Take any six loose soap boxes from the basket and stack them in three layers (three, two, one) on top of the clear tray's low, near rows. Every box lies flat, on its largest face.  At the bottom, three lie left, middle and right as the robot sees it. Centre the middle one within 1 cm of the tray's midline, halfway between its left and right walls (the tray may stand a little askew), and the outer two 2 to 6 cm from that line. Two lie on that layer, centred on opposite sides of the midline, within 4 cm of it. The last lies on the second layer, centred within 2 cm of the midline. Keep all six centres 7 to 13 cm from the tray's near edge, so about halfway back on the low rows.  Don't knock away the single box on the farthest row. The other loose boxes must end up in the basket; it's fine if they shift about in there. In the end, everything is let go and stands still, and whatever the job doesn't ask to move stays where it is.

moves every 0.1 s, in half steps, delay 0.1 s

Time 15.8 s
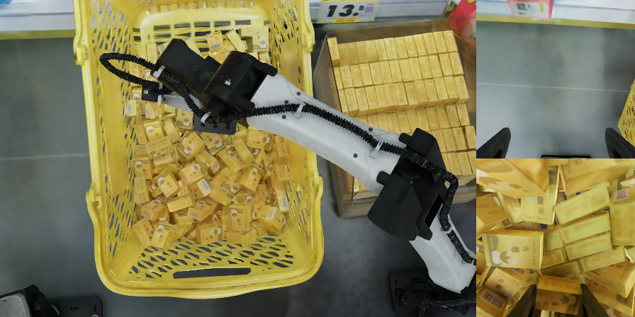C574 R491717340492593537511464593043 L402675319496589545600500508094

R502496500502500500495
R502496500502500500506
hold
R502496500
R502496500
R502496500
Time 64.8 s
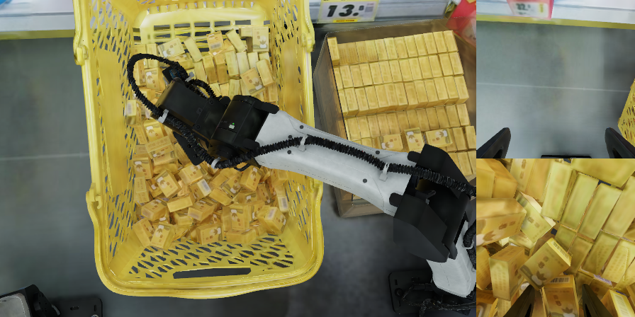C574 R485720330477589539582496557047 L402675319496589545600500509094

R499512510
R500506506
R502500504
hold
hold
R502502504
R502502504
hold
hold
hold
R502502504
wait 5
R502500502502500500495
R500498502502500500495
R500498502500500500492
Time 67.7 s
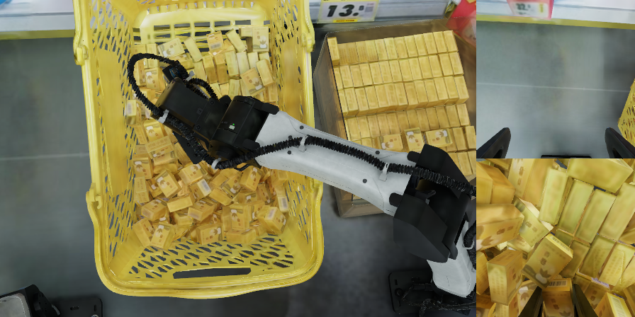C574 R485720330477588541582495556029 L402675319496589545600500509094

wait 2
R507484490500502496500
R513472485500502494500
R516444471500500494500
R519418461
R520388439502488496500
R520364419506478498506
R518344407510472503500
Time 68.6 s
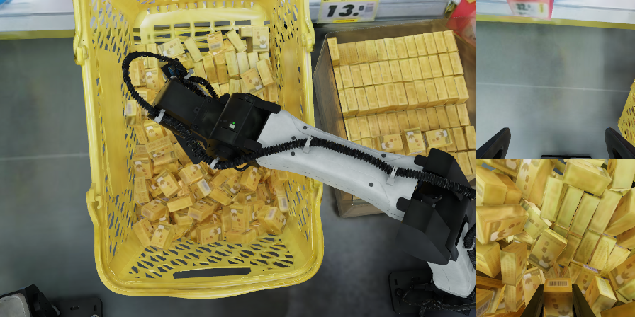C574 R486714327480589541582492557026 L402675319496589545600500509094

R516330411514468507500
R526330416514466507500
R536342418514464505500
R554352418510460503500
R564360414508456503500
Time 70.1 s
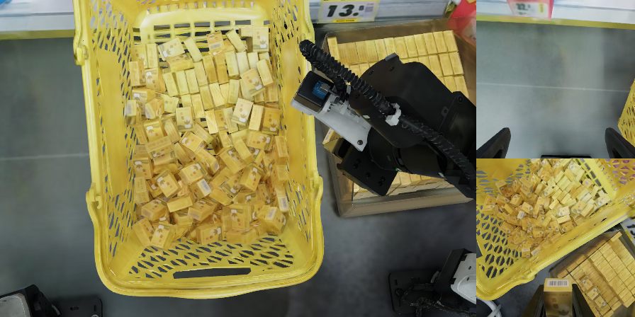C574 R533661305461586533548489587026 L402675319496589545600500509094

R592556496490456497500
R580562502492454497500
R565572511490450495500
R557578516490450493500
R545584521491446491500
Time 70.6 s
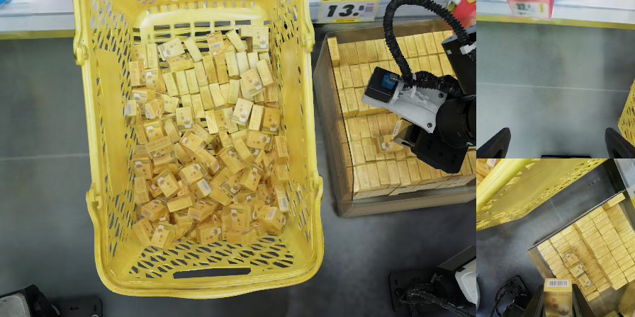C574 R557677312468593521539493592026 L402675319496589545600500509094

R534590530487446487500
R516596535483448487500
R508598537479452487500
R500590526481458489500
R501582518481466491500
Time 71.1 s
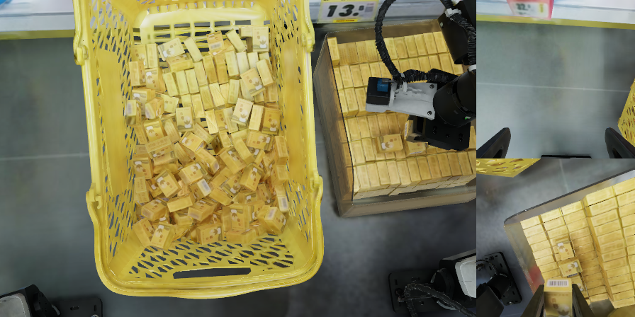C574 R566697319479598499517505598026 L402675319496589545600500509094

R497566508484476497500
R496552500486482499500
R496528494492488501500
R497512492496492504500
R495502490496492504500
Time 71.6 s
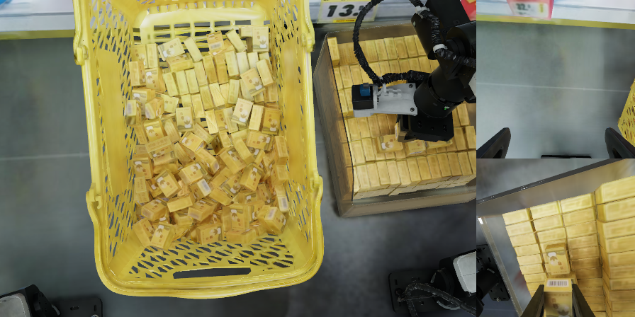C574 R566709322484598489508513599026 L402675319496589545600500509094

R495502488496494504500
R495500488496494504500
R495500488496494504500
R495500486494494504500
R495500486494494504500
R495500486494494504500
R495500486494494504500
R495500486494494504500
R495500486494494504500
R495500486494496504500
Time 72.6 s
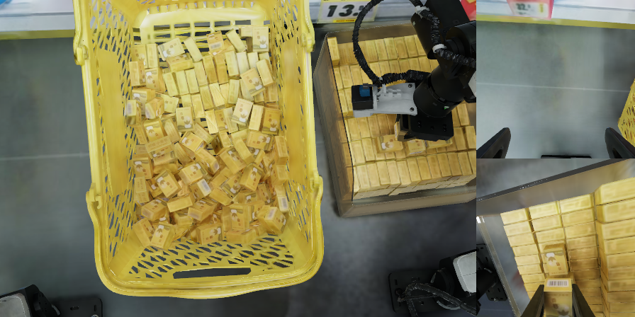C574 R566709322484598489506512599026 L402675319496589545600500509094

R495500486494498504500
R495500488494500504500
R489502485503488508500
R481506483513476511500
R481516483515474511500
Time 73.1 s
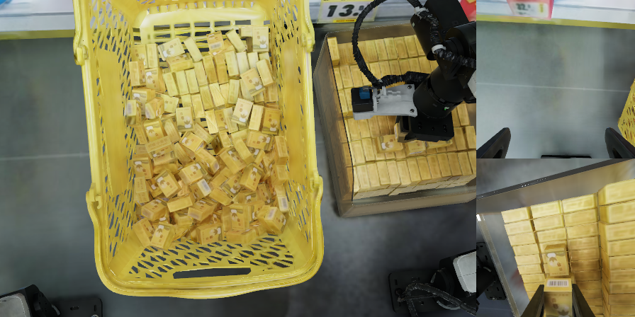C574 R566710321485598488503513599026 L402675319496589545600500509094

R481516491519478513500
R482512497517484511500
R484510501511490511500
R484500503511494509500
R484492503509496509500
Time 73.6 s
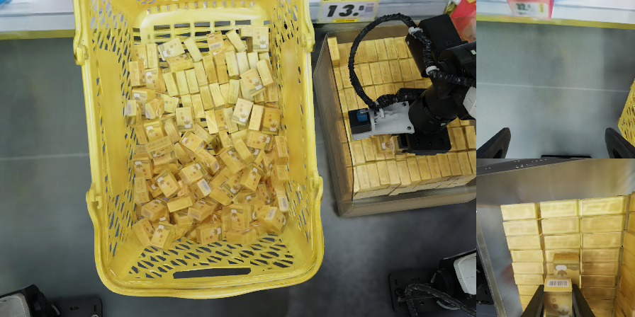C574 R566716319484598489493510599026 L402675319496589545600500509094

R484492501509496509523
R484492501507496509523
R488494503506500506513
R492494505504502506500
R492494503504502506500
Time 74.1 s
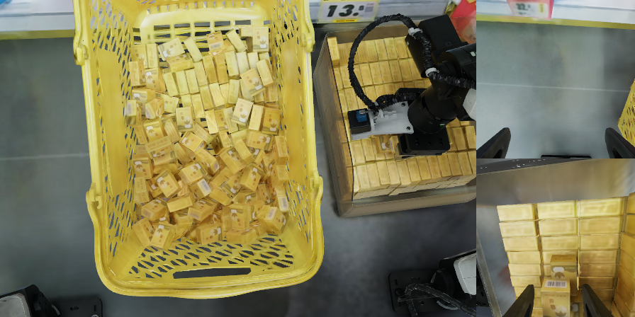C574 R566716319484598491492508599048 L402675319496589545600500509094

R492494501502502506500
R490494501
R490494501
R490494501
R490494501
R490494501
R492494501
R492494501
R494496502
R496496502
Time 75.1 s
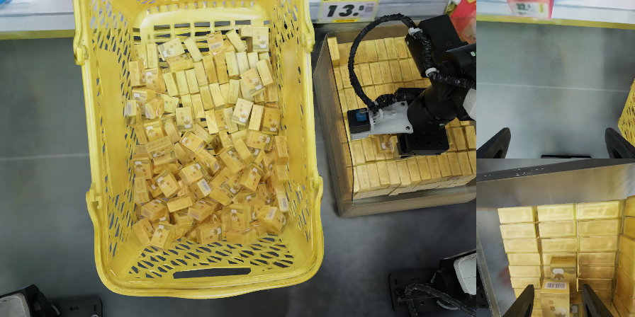C574 R565716319483598491492508599048 L402675319496589545600500509094

R496496502
R496496502
R496496502
R496496502
R498496502
R498496500
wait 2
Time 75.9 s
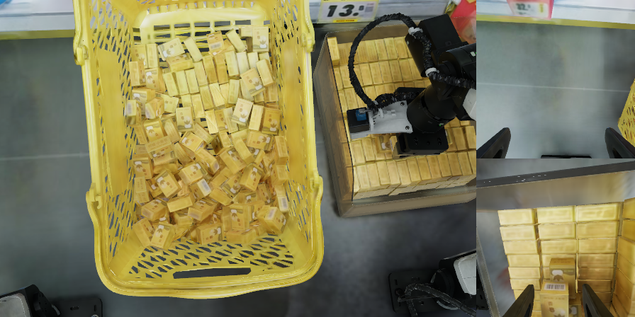C574 R565716319482598491492508599048 L402675319496589545600500509094

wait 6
R497460488500500502500
R494424476496502502500
R487384463499510508500
R482364447503518514500
R477374424503530518500
R474388414501538520500
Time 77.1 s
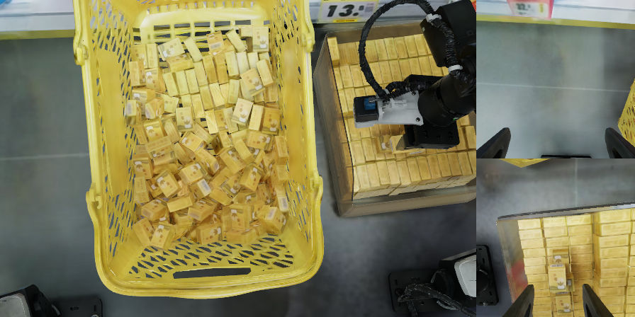C574 R562699318475597500497499600048 L402675319496589545600500509094

R472406414496546522500
R469414424494550522500
R462416443498554524500
R455414459504558526500
R440416468498560528500
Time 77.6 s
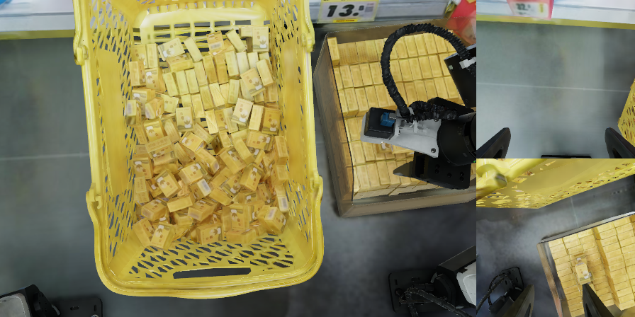C574 R554679303461591512519495598048 L402675319496589545600500509094

R432418475494564526500
R413418488494568526500
R398420495494572528500
R386438502494578530500
R379450506496582532500
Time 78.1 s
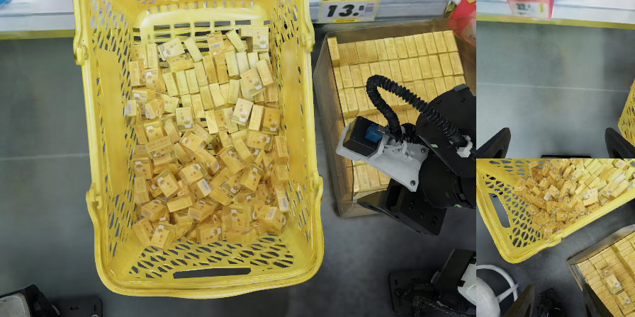C574 R538663289450584518541505591048 L402675319496589545600500509094

R379478504500582532500
R375496503506580534500
R373516509508580537500
R369532515505578538500
R369550541502578534500
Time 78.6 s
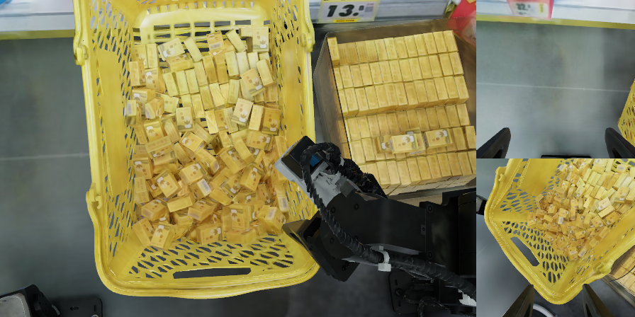C574 R516664281448580531567516572048 L402675319496589545600500509094

R372560559498576532500
R386564586492570524500
R399568605489564515500
R425574627488560503500
R441574628486554495500
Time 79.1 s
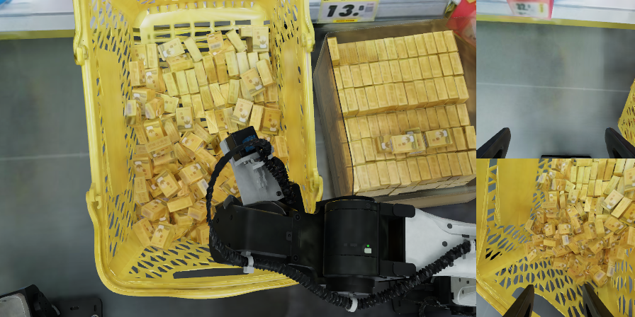C574 R497680291459580543589524540048 L402675319496589545600500509094

R447568625484546493500
R449568623485542491500
R454574619485536487500
R458580615485534487500
R459580597491526491500
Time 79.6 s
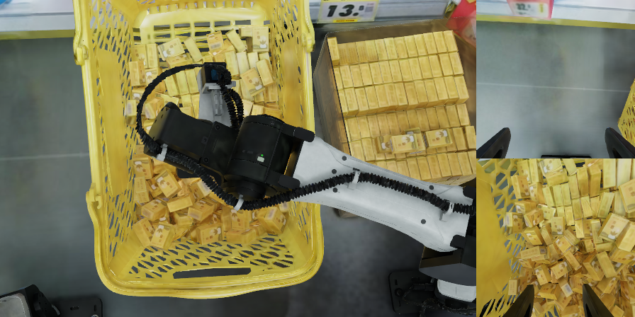C574 R486693316475587543597524510048 L402675319496589545600500509094

R460578583496520496500
R476570556498512496500
R485562543500508496500
R490542531504506496500
R492536526504504496500
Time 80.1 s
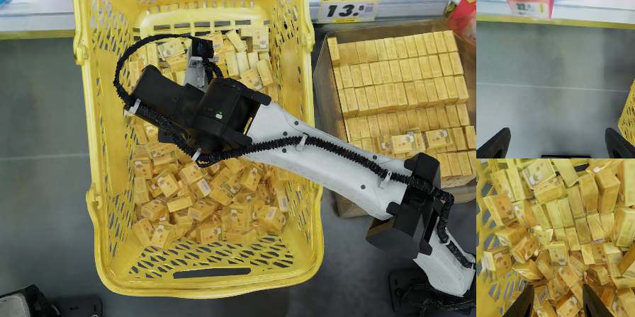C574 R481703328480590540598522500048 L402675319496589545600500509094

R493536520504504494500
R495536520504504494500
R495536520505504492500
R497536520505504492500
R497536520505504492500
R497534520505504492500
R497534520505504492500
R497534520505504492500
R497534520505504492500
R497534520505504492500
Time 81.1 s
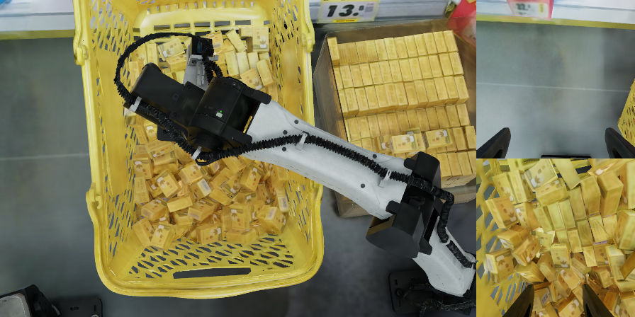C574 R480704328479589540597523500048 L402675319496589545600500509094

R497528518504504494500
R499514516506504496500
R503500514506504498500
R503496512506504498500
R503496512506504498500
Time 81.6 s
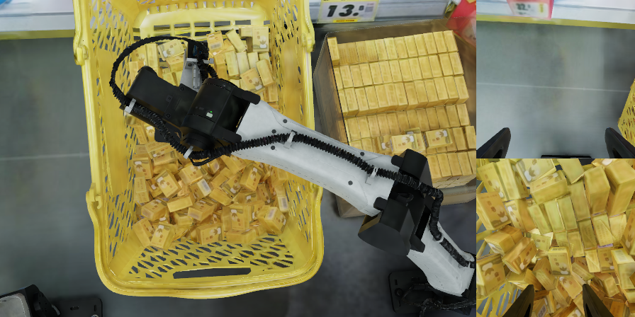C574 R479708329481590539598520499048 L402675319496589545600500509094

R503496512506504498500
R505496512506504498500
R505494512506504500500
R503494510506504500500
R503494510506504500500
R505494508506502498500
R505494508506502498500
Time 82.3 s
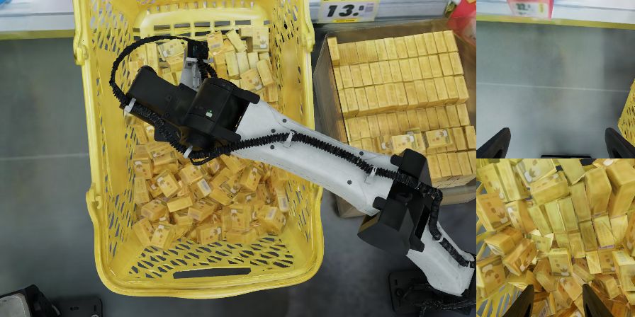C574 R479708329481590539598521499048 L402675319496589545600500509094

R505494508506504498500
R503506516506506502500
R498518524504508504500
R498528528506508504500
R496526532508504505500
R494532530508502505500
R492528528508502507500
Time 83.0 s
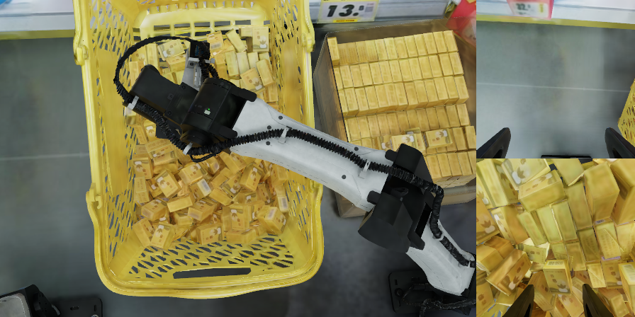C574 R479714332482590540598521497048 L402675319496589545600500509094

R494522522508500505500
R497516514
R498506504
R498506502
R498506502
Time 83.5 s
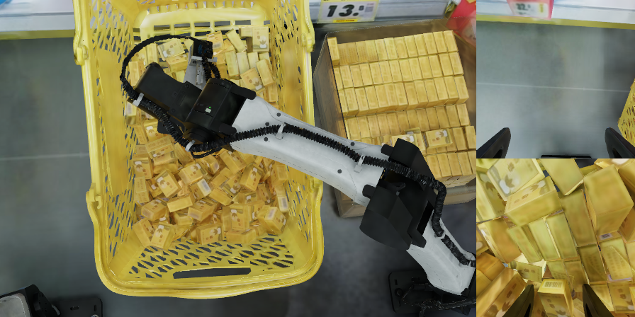C574 R479718336480589542597524495048 L402675319496589545600500509094

R498506502
R496506500502498500500
R494504500
R494504502
R494504502
R494504502
R494504502
R494504500
R494504500
R494504500
R498506500
R500506500
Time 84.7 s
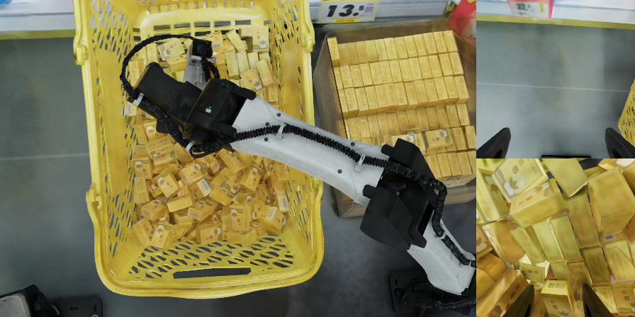C574 R478718336479588543597525495048 L402675319496589545600500509094

R500506498
R500506498
R500506498
R500506498
R500502500500500498495
R500500502502500498495
R502500502502500500492
R502500502502500500492
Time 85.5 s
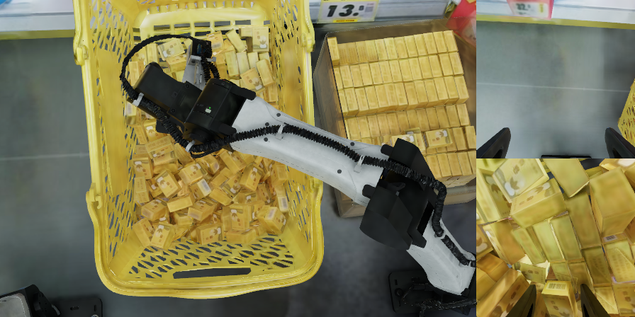C574 R478718336479588543597525495043 L402675319496589545600500509094

R502500502502500498492
R502498500502500498492
R502498500502500498492
R500496502502500500492
R498496502502500502492
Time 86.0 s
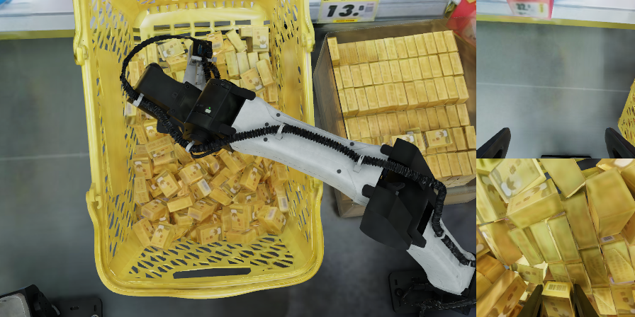C574 R478718336480588543597524495030 L402675319496589545600500509094

R498496502500500502495
R496496502502500502495
R496496500502500502506
R496496500
R496496502
R498496502
R507476490502500498500
R515458479502500494500
R524430468505496492500
R527404456504492494500
